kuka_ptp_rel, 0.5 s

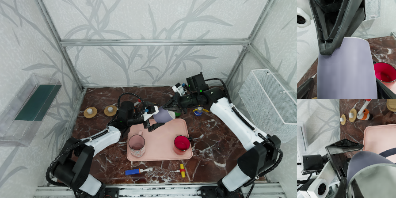R joints 25 95 95 -51 -43 43, 327 -30 292, 13 81 -57, 0 -58 -82, 6. L joints -27 88 49 28 43 24, 324 -5 233, 28 -95 -16, -94 -23 -27, 96. Camera -116 57 889, 64 -1 -77, -1 -100 0

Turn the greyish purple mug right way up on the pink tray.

R: PTP_REL {A1 2.64, A2 2.72, A3 10.76, A4 -20.60, A5 16.21, A6 -19.07}
R: GRIP(0.0)
L: PTP_REL {A1 9.43, A2 -12.17, A3 -6.14, A4 -14.62, A5 5.05, A6 1.39}
L: GRIP(96.0)
